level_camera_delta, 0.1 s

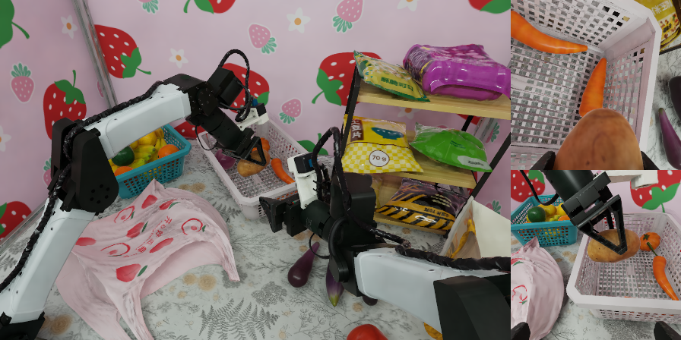R 54 434 457, -55 21 81, 83 5 55, 89. L -4 461 606, 59 80 8, 60 -37 -71, 56. Camera 615, 0 63 78, 100 0 0

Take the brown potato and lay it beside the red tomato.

R500500500500500500501 L508481462486503492488
